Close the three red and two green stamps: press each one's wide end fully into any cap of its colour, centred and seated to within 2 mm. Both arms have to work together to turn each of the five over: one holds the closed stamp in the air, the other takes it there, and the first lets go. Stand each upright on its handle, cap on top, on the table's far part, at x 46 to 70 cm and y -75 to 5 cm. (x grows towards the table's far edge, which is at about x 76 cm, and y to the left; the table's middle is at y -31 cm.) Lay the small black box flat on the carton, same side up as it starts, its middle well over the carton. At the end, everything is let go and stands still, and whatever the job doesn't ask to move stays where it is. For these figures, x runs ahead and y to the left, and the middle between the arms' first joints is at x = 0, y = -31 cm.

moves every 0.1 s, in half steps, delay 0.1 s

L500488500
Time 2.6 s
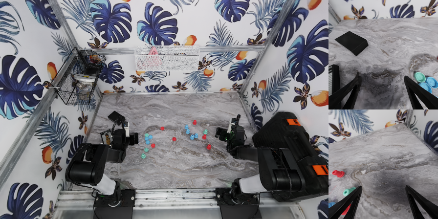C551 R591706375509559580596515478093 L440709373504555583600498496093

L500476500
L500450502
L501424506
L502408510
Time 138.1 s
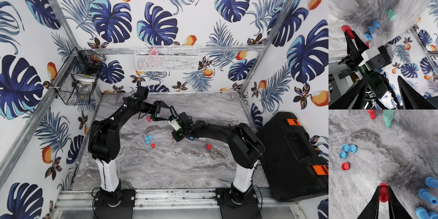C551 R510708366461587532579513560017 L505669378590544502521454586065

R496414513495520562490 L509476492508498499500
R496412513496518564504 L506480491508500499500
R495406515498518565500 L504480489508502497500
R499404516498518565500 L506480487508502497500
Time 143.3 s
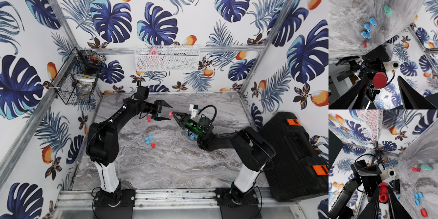C551 R508663378420495560509597520017 L507666377590543505519451585065

R501474506505502505500
R501478506505502505490
R503480504505502505490
R503480504505502505504
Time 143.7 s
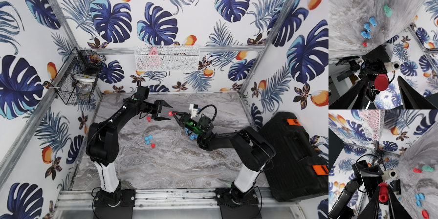C551 R508662378420494560509597521017 L507666377590543505519451585065

R503480504505502505506 L500504502500500502478
R503480504505502505500 L500508502500500502478
R503480504503502506500 L500508502500500500463
R501482504 L500508502500500500474
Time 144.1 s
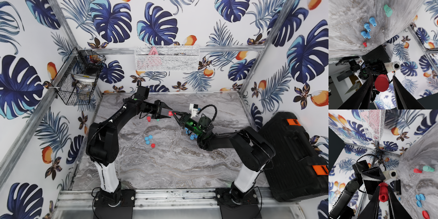C551 R508662378420494560508597522017 L507666377590543504519451585044

R501486504 L500508502498500500487
R501488504 L500508502498500502494
R500488502 L500508502498500502494
R500486502 L500506502500500502494
R500486502 L500506502500500502504
R500488502 L500508502
R500488502 L500508502
R500486502 L500508502
R500488502502502502524 L500508502
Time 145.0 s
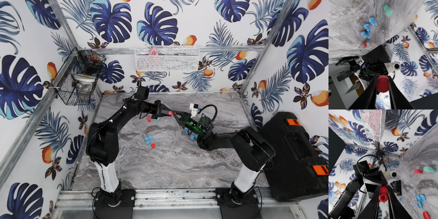C551 R508661379420493560508597522017 L507666377590542504519450585025

R500488502502502502524 L500508502
R500488502502502502515 L500506502
R500488502 L499508504
R500488500 L499508504
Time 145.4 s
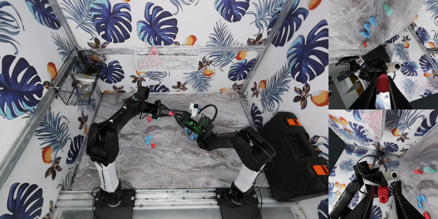C551 R508661379421493561508597522040 L507666377590542504519450585025

R500490500 L499506504
R508492497 L491506506
R513492495 L485506507
R535496490501498494500 L466512512503502508500
R552498482499496486500 L450514517506506513500
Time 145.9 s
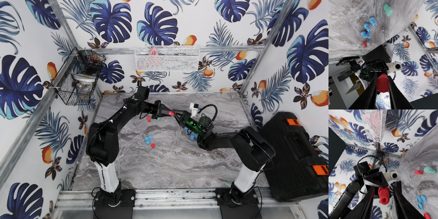C551 R508660379421492561508597522040 L507666376590543504520450584025

R564508474498494470500 L434520526516510521500
R566522470496492458500 L428532530522514531500
R558546463492488447500 L429548523525518538500
R554570460487488441500 L431556521526520542500
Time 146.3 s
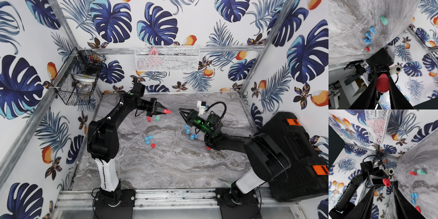C551 R518656378421498562517595525040 L499667381587549505528443578025

R551588458482486438500 L428562519527522546500
R551596454482486436500 L425562522527522546500
R552596454482486436500 L425562524527522548500
R554588451484486438500 L423562526529522548500
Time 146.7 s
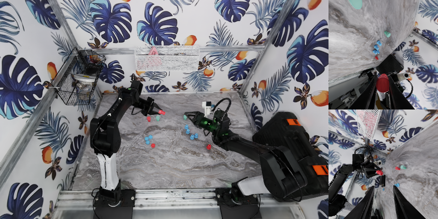C551 R526662375422517560538590523040 L492672384579562505544439566025

R554576451487486439500 L423562526529520548500
R554570453487486441500 L422560529529520548500
R556566453487486441500 L423558533529520548500
R560566452487488441500 L421558537531520547500
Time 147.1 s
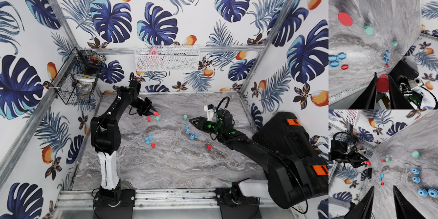C551 R534673369429544555563575521040 L483679388564576509564441549025

R564566452489490441500 L422558539531522547500
R564564452489490441500 L420558541533522547500
R567562453489490441500 L420562541531520549500
R569558455489490441500 L420566539531520549500
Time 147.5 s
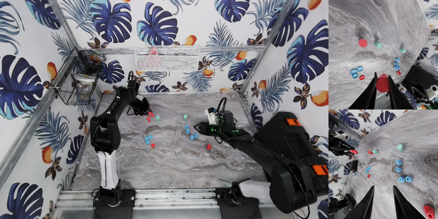C551 R542682364442564550580556521040 L474684392550585516579448532025

R571556454491490443500 L420558541533520549500
R571554454491490443500 L419550545535520546500
R569554457491492443500 L417540548539520546500
R569556457489492441500 L418534550541520547500
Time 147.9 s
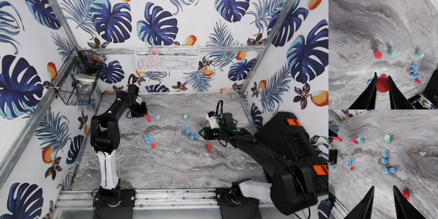C551 R550690360459579546591534523040 L466695396535591522591461516025

R565560455489492443500 L420528549543520547500
R563566454488492443500 L422518553545520547500
R547566459487492454500 L427514556547520544500
R538564463487494464500 L431512555546518542500
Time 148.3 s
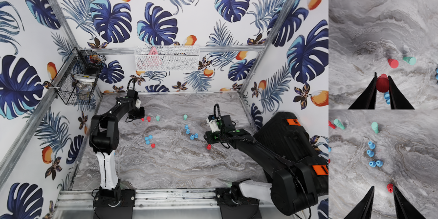C551 R558697357478587545596511526040 L458704399521592531597477500025

R527550471487496476500 L446502549537512534500
R518550474491498485500 L457496542531508527500
R511548482492498491500 L466490539528506521500
R507544482493498493500 L471492528521502516500
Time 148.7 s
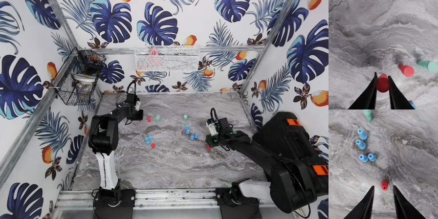C551 R562703355488590542596501526040 L453709403513590542599491490025

R505536485493498495500 L475496521517500513500
R503526485495498497500 L478496522514498510500
R503526485495498497500 L479500518512496508500
R503528483493498497500 L481504516510496508500
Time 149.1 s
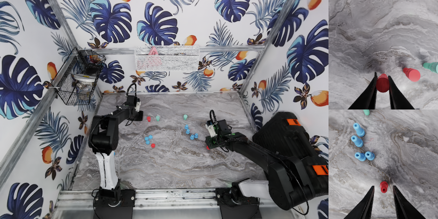C551 R562706355489590542597500526040 L452711404511588546599494487025

R503526481493498497500 L480506512507496507500
R505522481493498497500 L480510512505496507500
R505518481493498497500 L482514511503496508500
R505518481493498497500 L481518510503496508500
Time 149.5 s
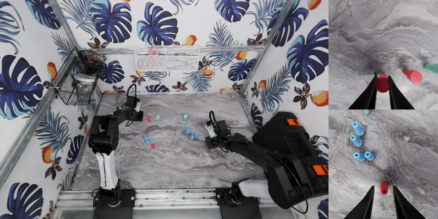C551 R562707355489590543596500526040 L452711405511587548599495487025

R505518481491498498500 L481518508501496508500
R504518479491498498500 L481520506501496508500
R506518479491498498500 L481518506501496506500
R506518479491498498500 L481518506499496506500
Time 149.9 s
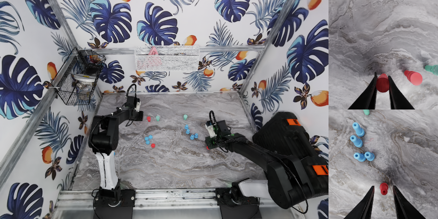C551 R562707355489590543596500526040 L452711405511586549599495487025

R504518479491498498500 L482516503499496506500
R504518479491498498500 L483516505499496506500
R504518479491498498500 L483516505499496506500
R504518479491498498500 L481516506499496506500
R504518479491498498500 L481516506499496506500
R505516481491498498500 L483516505499496506500
R503512485493498497500 L483516505499496506500
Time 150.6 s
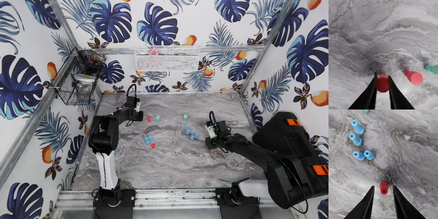C551 R562708354489590542596500526040 L452712405511586550599495487025

R502508487495498497500 L483516505499496506500
R502508489 L483516505499496506500
R502506489 L483516505499496506500
R504506491 L483512505499496506500
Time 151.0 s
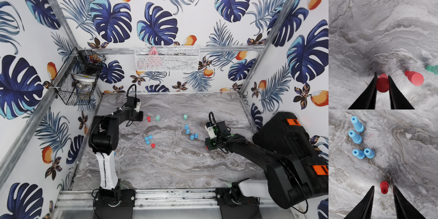C551 R562709354489590541596499527040 L452712405510586549599496487025

R504506491 L485506505
R504506491 L489500504
R504506491 L491498506
R504504491 L492498503
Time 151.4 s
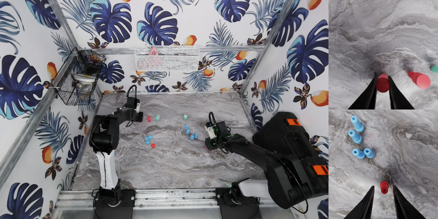C551 R562709353489590541596499527040 L451714405508587549599497488025

R502504491 L492498503
R503504493 L492498503
R503504493 L492498503
R503504493 L492498503
R503504493 L494498503
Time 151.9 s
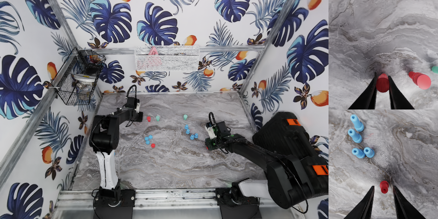C551 R562709353489591541596499527040 L450714405508587549599498488025

R503504493 L496498503
R503502493
R501502496
hold
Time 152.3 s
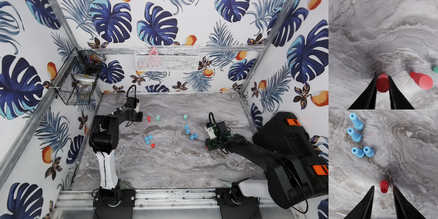C551 R562710353490591540596499527040 L450714405507587549599498489025

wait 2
R500508500 L500502502
R500516502 L500504502
R501526504 L500504502500500500521
R499530508 L500504500500500500521
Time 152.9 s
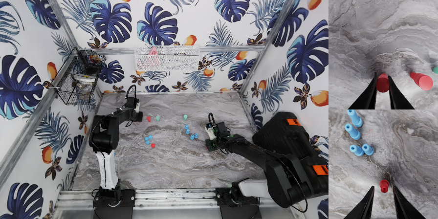C551 R562711352490592538596499527040 L450714406507587549599498489028

R499526514 L500502500500500500514
R497520517507500503500
R497512519507500505500 L500488498
R497506517507500505500 L500474498
